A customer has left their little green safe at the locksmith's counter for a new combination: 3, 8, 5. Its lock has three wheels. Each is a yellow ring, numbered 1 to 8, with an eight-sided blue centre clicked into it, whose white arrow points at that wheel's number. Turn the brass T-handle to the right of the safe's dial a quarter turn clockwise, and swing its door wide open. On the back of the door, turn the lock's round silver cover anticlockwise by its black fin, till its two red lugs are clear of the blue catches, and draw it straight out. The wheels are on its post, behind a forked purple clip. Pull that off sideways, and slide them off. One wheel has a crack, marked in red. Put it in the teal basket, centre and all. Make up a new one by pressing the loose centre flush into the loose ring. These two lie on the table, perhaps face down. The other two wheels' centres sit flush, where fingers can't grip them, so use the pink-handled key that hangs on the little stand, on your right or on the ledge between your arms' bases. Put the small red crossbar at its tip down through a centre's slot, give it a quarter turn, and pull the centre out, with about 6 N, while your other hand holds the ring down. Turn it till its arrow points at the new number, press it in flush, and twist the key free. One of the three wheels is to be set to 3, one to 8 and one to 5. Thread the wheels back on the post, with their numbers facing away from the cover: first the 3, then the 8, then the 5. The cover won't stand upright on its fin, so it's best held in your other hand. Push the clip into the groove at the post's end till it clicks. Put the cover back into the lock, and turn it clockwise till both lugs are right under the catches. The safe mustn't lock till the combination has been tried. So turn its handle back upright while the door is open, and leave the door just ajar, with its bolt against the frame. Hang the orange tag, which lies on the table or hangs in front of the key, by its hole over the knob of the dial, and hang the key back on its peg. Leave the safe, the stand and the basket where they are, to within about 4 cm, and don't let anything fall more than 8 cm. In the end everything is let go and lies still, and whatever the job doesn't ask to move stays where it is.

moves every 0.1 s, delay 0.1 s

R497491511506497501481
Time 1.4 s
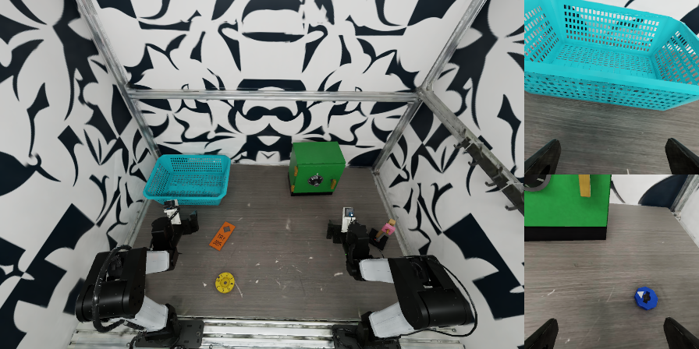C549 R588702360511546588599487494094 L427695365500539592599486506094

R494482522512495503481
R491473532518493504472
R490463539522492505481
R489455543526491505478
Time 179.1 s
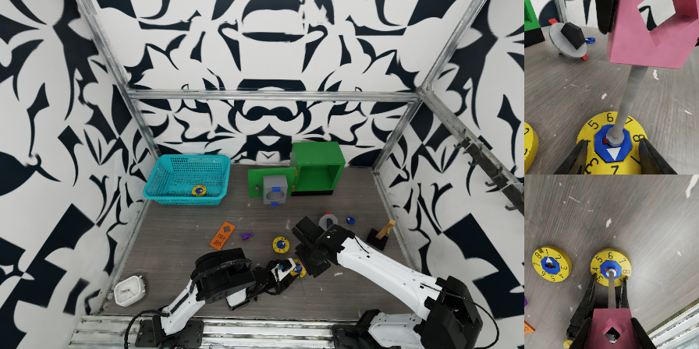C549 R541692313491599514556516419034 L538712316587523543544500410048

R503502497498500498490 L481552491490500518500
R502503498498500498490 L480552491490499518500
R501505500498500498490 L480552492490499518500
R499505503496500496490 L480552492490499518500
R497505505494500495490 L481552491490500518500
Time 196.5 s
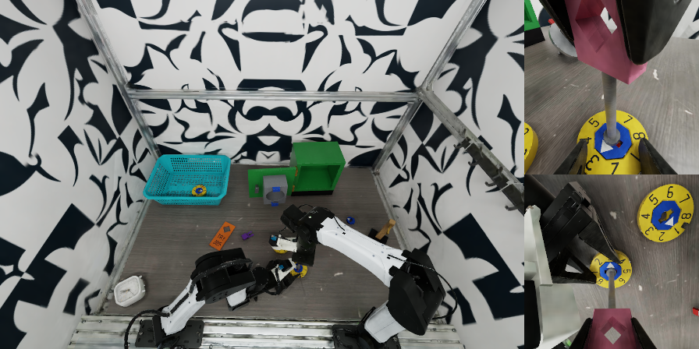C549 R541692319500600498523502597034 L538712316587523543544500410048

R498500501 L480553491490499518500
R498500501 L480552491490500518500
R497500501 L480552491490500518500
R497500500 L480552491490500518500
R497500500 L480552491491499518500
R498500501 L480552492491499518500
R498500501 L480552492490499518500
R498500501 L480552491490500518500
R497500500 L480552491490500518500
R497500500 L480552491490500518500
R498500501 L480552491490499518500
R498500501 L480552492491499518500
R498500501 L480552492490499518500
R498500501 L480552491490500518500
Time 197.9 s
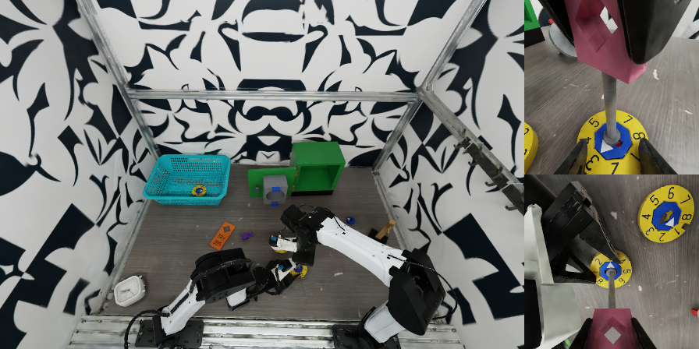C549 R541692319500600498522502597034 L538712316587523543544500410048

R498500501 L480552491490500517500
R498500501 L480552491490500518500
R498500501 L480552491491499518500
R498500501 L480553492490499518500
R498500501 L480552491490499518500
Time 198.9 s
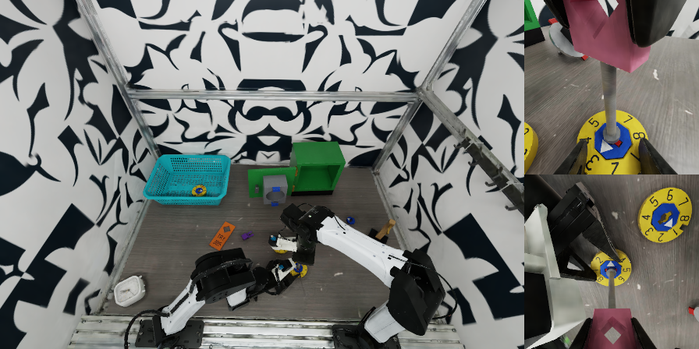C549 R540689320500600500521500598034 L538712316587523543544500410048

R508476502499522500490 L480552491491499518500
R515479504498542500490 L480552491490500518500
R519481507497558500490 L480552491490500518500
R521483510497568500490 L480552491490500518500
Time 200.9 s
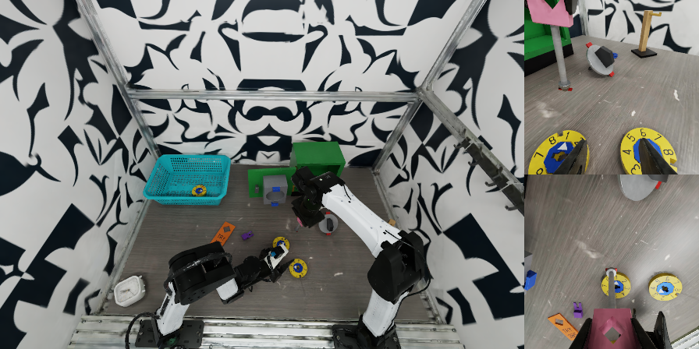C549 R540679347494599513554514417034 L529701328582521554555500416048

R502501501498504500490 L479504542498488502500
R503501500498504500490 L485505528498492501500
R503501500498503500490 L492506514498496501500
R503502499498503500490 L496507504
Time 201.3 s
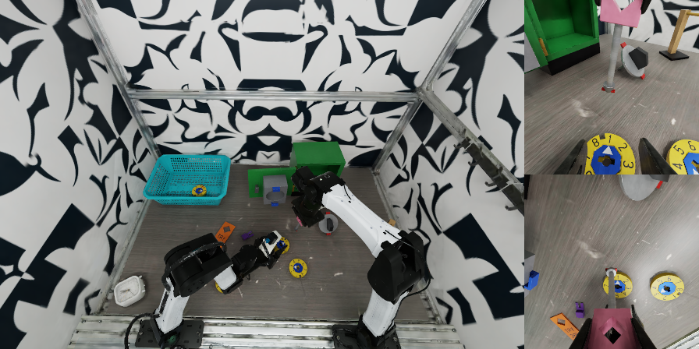C549 R540679347493599513554515417034 L525701338576521561563500422048

R503502499498503500490 L498507501
R503502499498503500490 L498507502
R503502499498503500490 L498507501
R503502499498503500490 L498507502
R503502499498503500490 L498507502
R502502499 L498506502
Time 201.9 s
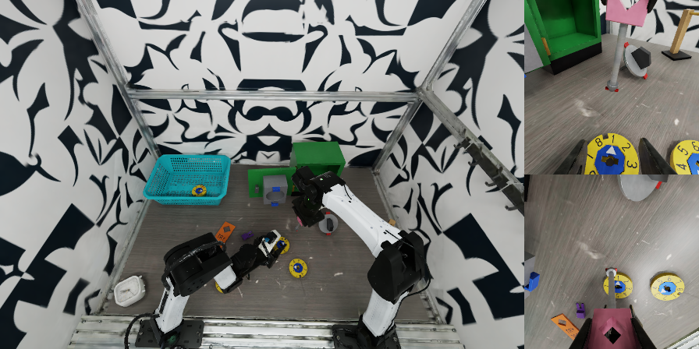C549 R540679348493599513552515416034 L525701338576521561563500422048

R501502498 L498506502
R500502498 L498506502
R500502498 L498506502
R500502498 L498506502
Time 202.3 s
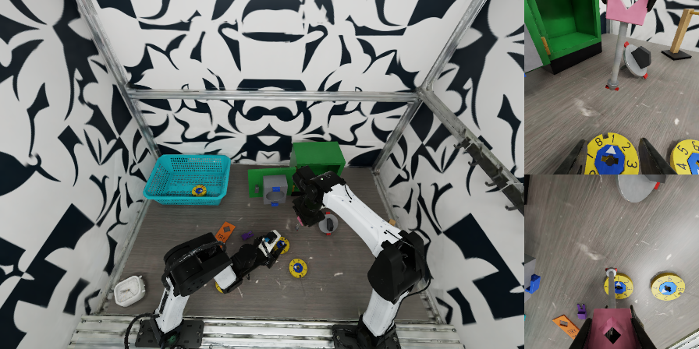C549 R540679348494599513551515415034 L525701338576522561563500422048

R500502498 L498505501
R500502498 L499505501
R500501498 L499506501
L499505501
L499505501
L499505501
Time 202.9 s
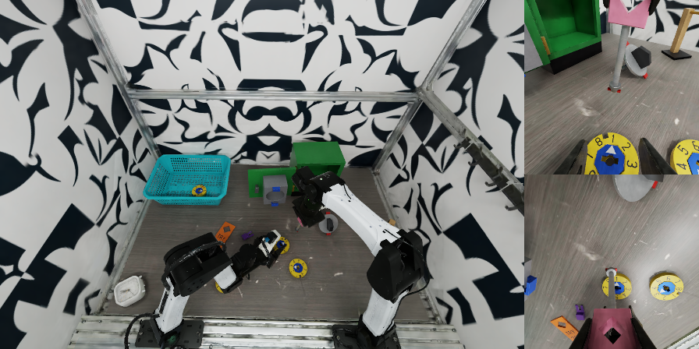C549 R541680347494599512551513415034 L525701338576522561563500422048

L499505501
L498505501
L499505500
L499505500
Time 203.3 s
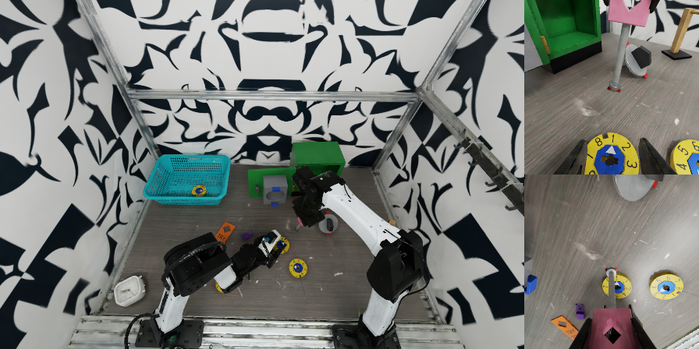C549 R540679347494599512551513415034 L525701338576522561563500422048

L499505500
L499505500
L499505500
L499505500
L499505500
L499505500
L498512500
L497519500
L497523501
L497518502
L499510503503499497500
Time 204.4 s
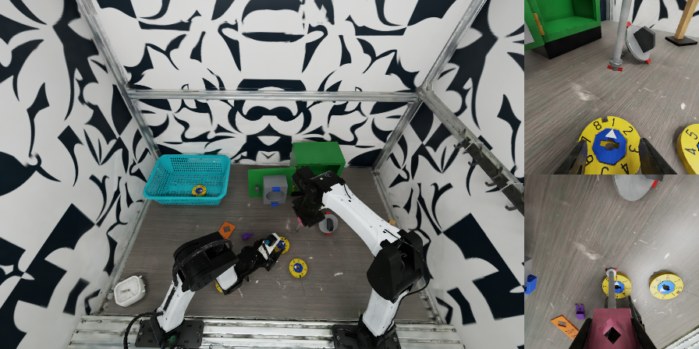C549 R540679347494599512551513415034 L523711338575528561563500422048

L501504503504499496500
L500506501502500498500
L497513498499500501500
L493524494496500505500
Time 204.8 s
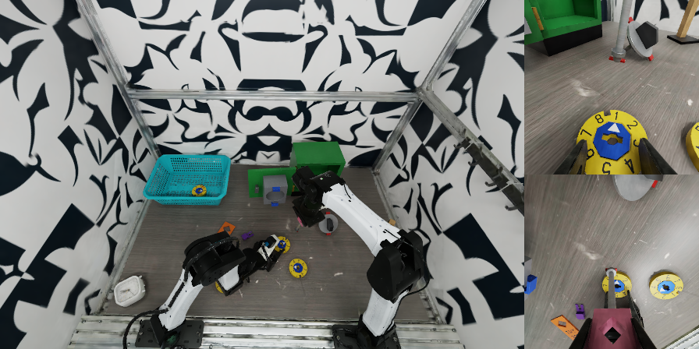C549 R540679347494599512551513415034 L524712339575523561563500422048

L489534491492500509500
R490505493501499501490 L486545489489500513500
R480509487502499501490 L483554486486500517500
R481509487 L482555486486500517500
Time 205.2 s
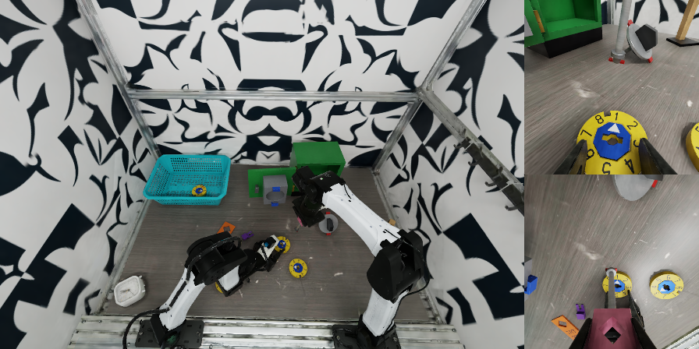C549 R539680346494599512551513415034 L524712339576522562563500422048

R480509485503499501490 L483553486486500517500
R483506489504501502490 L483553486486500517500
R488504492504501501490 L483553486486500517500
R490501493505501501490 L483553486486500517500
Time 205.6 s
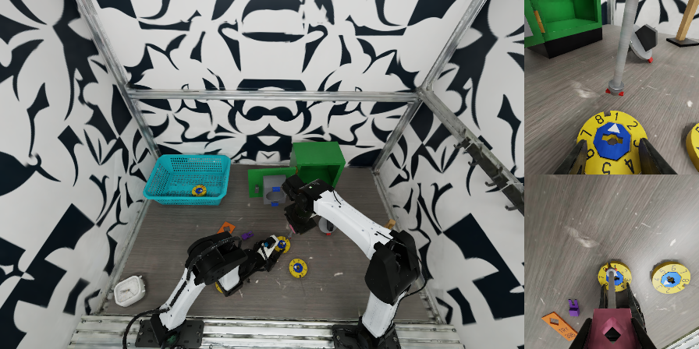C549 R533685342493599510552512416034 L524712339576522562563500422048

R491500493505501501490 L482553486486500517500
R493502492504501501490 L482553486486500517500
R496499495504501500490 L482553486486500517500
R497498496504501500490 L483553486486500517500
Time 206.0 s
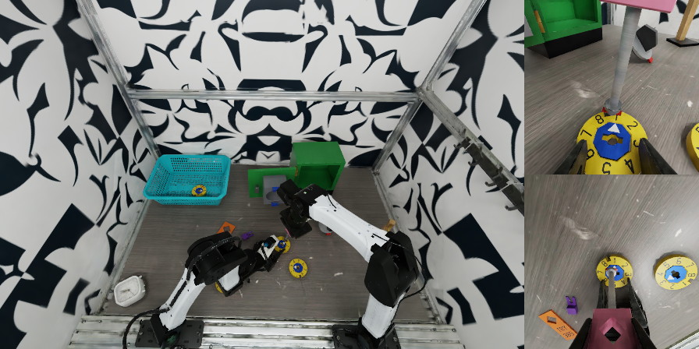C549 R529687340492599511552513415034 L524712339576522562563500422048

R497498496504500500490 L482553486486500517500
R496499494504500500490 L482553486486500517500
R496501493503500500490 L482553486486500517500
R497500494504500500490 L483553486486500517500
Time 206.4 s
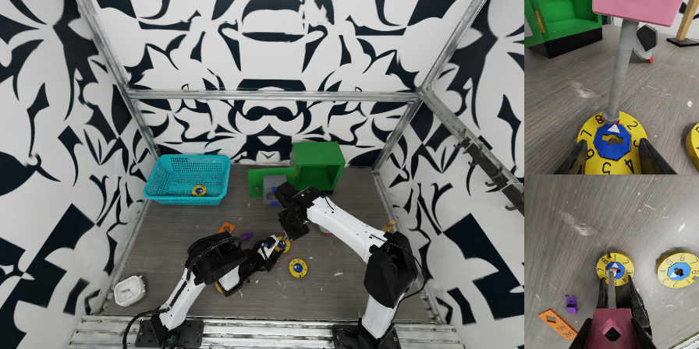C549 R528688339492599511551514415034 L524712339576522562563500422048

R499498496504500500490 L483553486486500517500
R501496498504500500490 L482553486486500517500
R502494499504500500490 L482553486486500517500
R502494499504500500490 L482553486486500517500
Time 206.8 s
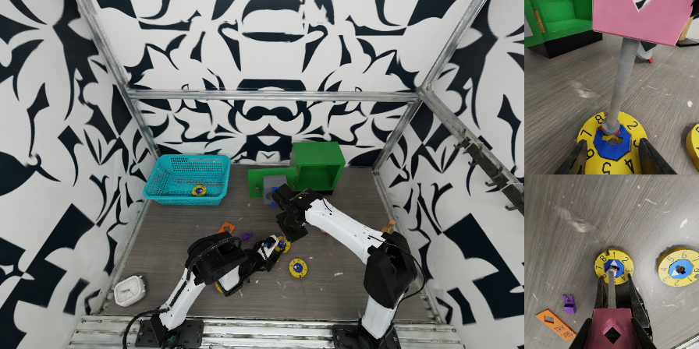C549 R527689338492599512551514415034 L524712339576522562563500422048

R502494498503500500490 L483553486486500517500
R502494498503499500490 L483553486486500517500
R502494498503499500490 L482553486486500517500
R502494498503499500490 L482553486486500517500
R502494498503499500490 L482553486486500517500
R502494498503499500490 L482553486486500517500
R502495498503499500490 L482553486486500517500
R502497499 L482553486486500517500
L482553486486500517500
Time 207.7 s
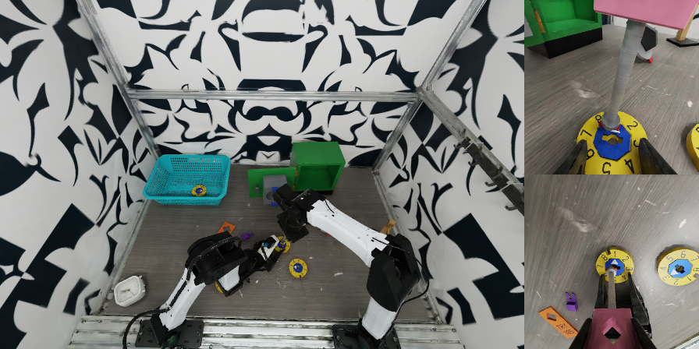C549 R527687338492599514551516416034 L524712339576522562563500422048

R501502500 L482553486486500517500
R501502500 L482553486486500517500
R501502500 L482553486486500517500
L482553486486500517500
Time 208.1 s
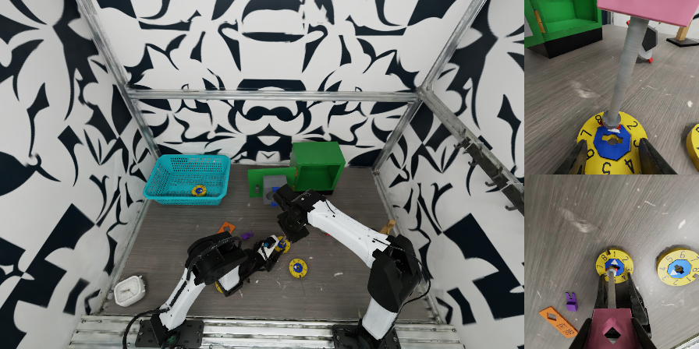C549 R527687338492599514551516416034 L524712339576522562563500422048

L482553486486500517500
R499503500500501499490 L482553486486500517500
R498504500 L482553486486500517500
R497506500499502499490 L482553486486500517500
R496508501498503499490 L482553486486500517500
R495509501497504499490 L482553486486500517500
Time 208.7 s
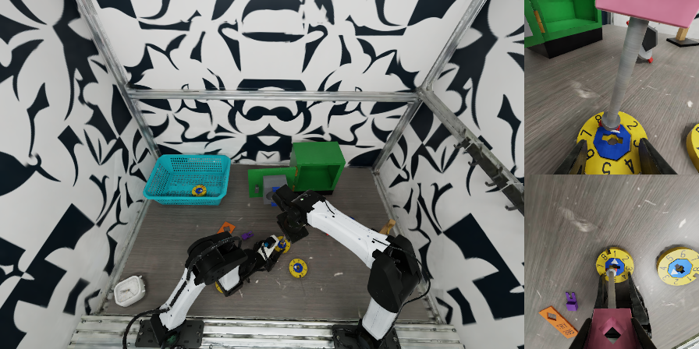C549 R527687338492599515550517415034 L524712339576522562563500422048

R495511502497504499490 L482553486486500517500
R495511502497503499490 L482553486486500517500
R496509502 L482553486486500517500
R496507503 L482553486486500517500
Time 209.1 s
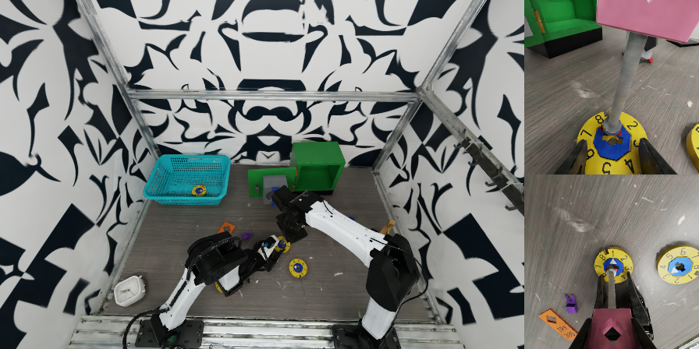C549 R527688337493599513548515414034 L524712339576522562563500423048

R496506503 L482553486486500517500
R496506503 L482553486486500517500
R496506503 L482553486486500517500
R496506503 L482553486486500517500
R496506503 L482553486486500517500
R496505502 L482553486486500517500
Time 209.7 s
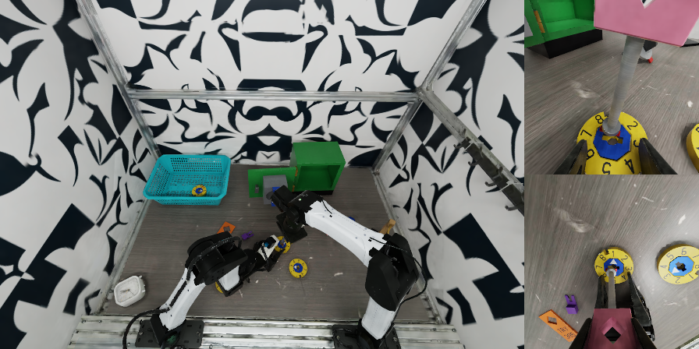C549 R526689338493599513548515413034 L524712339576522562563500422048

R497503501 L482553486486500517500
L482553486486500517500
L482553486486500517500
L482553486486500517500
